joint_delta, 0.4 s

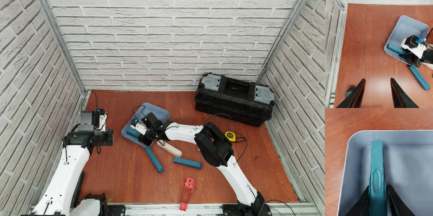R joints 49 138 101 -16 -7 -11, 373 159 17, 29 54 -79, 88 -47 0, 37. L joints 0 60 52 -47 0 0, 277 302 189, 57 -1 -82, -1 -100 0, 52. Camera -137 61 877, 64 -2 -77, -1 -100 1

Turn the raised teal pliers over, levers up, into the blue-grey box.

R517347476278545576517 L500500500500500500501
